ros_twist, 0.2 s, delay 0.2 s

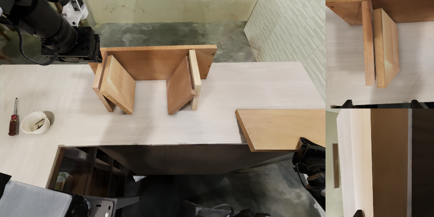R 264 -488 46, 82 -25 -51, -53 -3 -85, 34. L 365 204 288, 39 3 -92, 5 -100 -1, 59. Camera 75 -22 578, 48 5 -88, 9 -100 -1

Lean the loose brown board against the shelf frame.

right_twist: {linear: {x: 0.017, y: -0.001, z: 0.058}, angular: {x: -0.01, y: 0.01, z: -0.01}}
right_gripper: {position: 0.000}
left_twist: {linear: {x: 0.000, y: 0.000, z: 0.000}, angular: {x: 0.00, y: 0.00, z: 0.00}}
left_gripper: {position: 0.060}
